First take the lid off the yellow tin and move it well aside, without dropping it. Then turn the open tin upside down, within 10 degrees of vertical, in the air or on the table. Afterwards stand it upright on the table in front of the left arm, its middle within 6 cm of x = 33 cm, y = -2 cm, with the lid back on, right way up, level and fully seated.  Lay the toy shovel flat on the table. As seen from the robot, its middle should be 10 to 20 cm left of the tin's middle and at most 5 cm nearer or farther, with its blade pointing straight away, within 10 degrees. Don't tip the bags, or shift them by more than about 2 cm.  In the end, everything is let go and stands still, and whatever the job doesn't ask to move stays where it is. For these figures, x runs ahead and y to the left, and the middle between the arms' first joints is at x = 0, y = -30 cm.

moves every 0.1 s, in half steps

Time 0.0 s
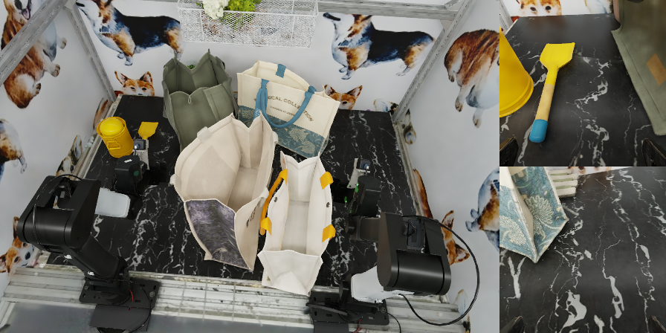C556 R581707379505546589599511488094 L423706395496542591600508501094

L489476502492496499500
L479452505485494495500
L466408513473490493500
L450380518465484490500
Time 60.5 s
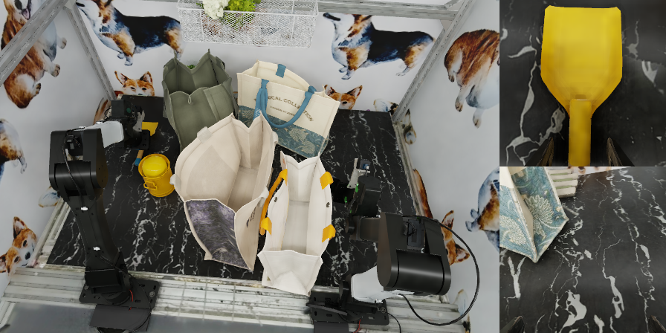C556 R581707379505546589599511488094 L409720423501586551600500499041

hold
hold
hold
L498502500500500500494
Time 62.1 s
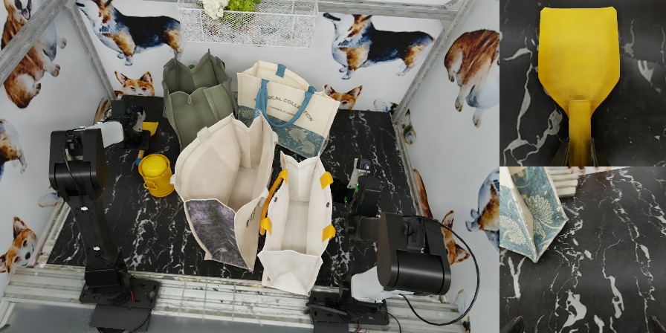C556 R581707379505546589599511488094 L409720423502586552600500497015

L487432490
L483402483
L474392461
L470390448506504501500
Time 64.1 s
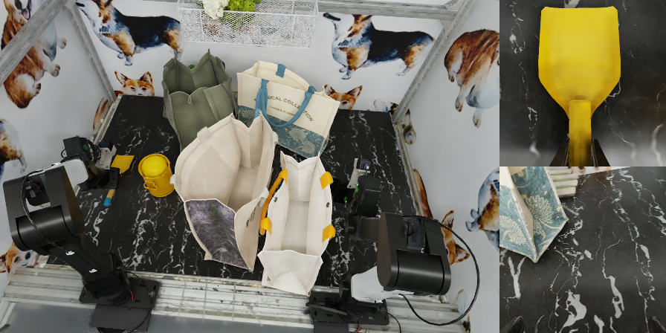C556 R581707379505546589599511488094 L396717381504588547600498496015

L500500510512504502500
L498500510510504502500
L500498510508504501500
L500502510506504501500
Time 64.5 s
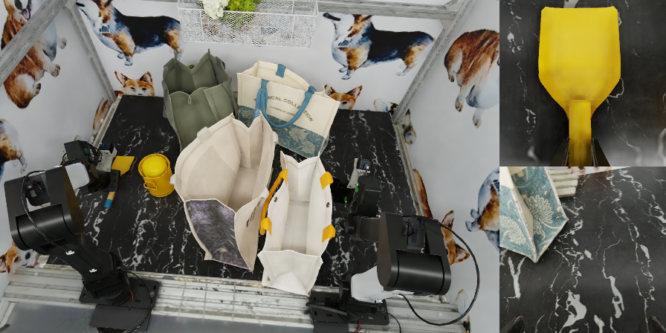C556 R581707379505546589599511488094 L395718381503587550600499495015

L501504508506504501500
L503508507506504499500
L503506507
L503500509504502499525
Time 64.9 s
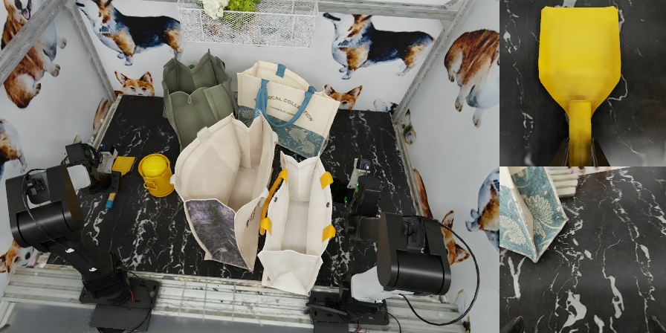C556 R581707379505546589599511488094 L395720381503586551600499495019

L503498505502502500525
L504496503502502500517
L504494503
L504494503
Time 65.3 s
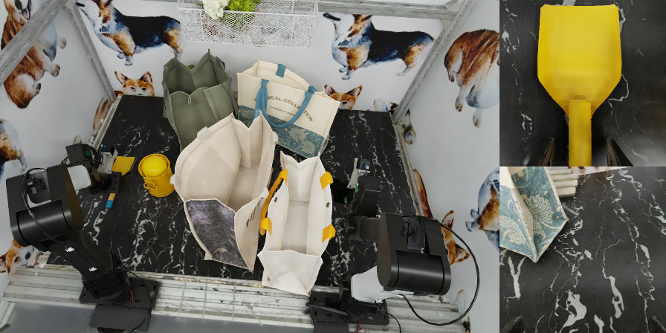C556 R581707379505546589599511488094 L395721381503586551600499495039

L503494505
L503492505
L504494503
L504494503
L504494503
L504494503
L504494503
L504494503
L504494503
L502494502
L502494502
L500494502
L500494502
L500494502
L502494502
L502494502
L502494502
L502494502
L500494502
L500494502
L500494502
L502494502
L502494502
L500494502
L500494502
L500494502
L500468502504500499500
L500442502506500499500
L503400494510500500540
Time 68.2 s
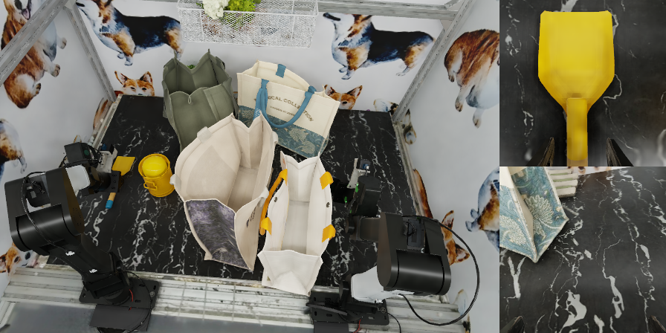C556 R581707379505546589599511488094 L396718381504585552600499494039

L504372490514500500540
L508360473514500498536
L511366455513500496515
L518382440507500493508
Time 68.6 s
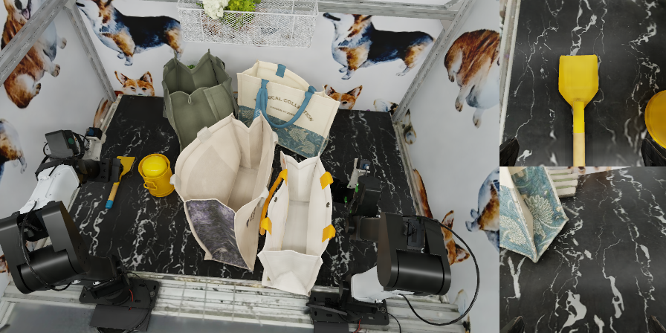C556 R581707379505546589599511488094 L396696380502578562600502494093

L521392435505500493500
L519414444503500492500
L516432454501500494500
L511466471497500493500
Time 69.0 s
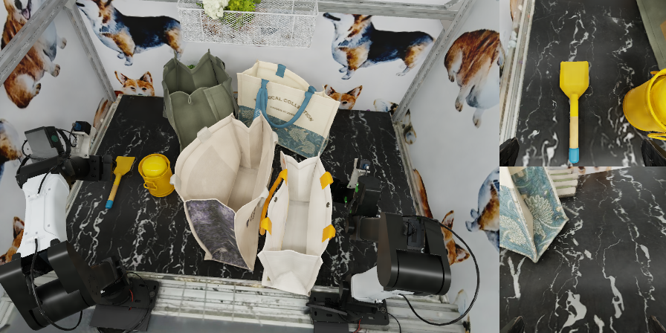C556 R581707379505546589599511488094 L399678371503574567600501494093

L505488483495500495500
L501498492495500495500
L497496495
L496492499
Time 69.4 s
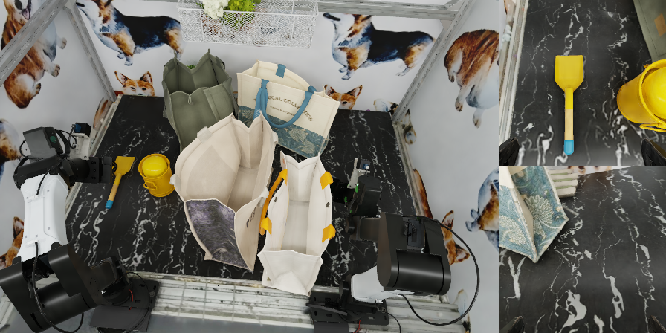C556 R581707379505546589599511488094 L400678369505575565600499494093

L495490503
L495490505
L493490505
L495490505
L495490505
L493490505
L493490505
L493490505
L493490505
L493490505
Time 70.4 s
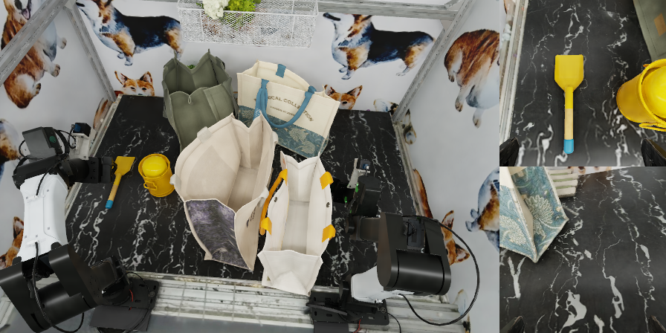C556 R581707379505546589599511488094 L400678369505575566600498494093

L495492505
L498496502
hold
hold
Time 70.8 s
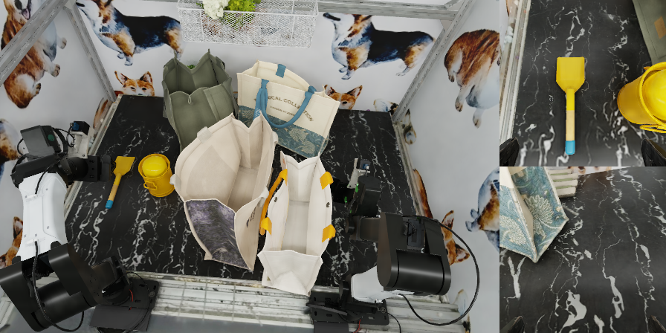C556 R581707379505546589599511488094 L400677370505575566600499494093

hold
hold
hold
hold
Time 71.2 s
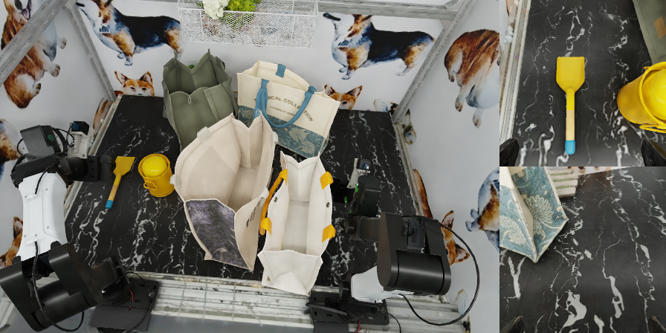C556 R581707379505546589599511488094 L400677370505575566600498494093

hold
hold
hold
hold
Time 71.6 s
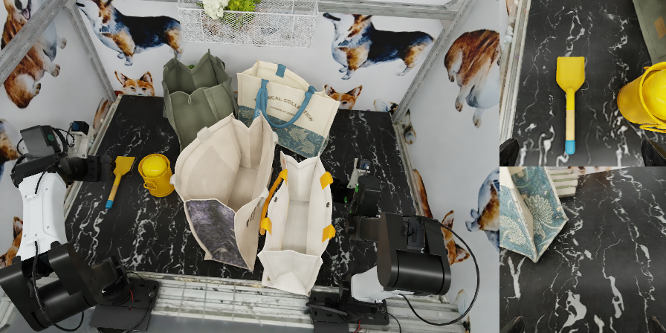C556 R581707379505546589599511488094 L400677370505575566600498494093

hold
hold
hold
hold
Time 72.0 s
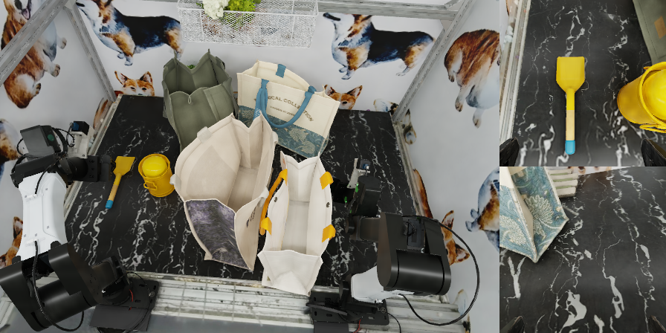C556 R581707379505546589599511488094 L400677370505575566600498494093

done
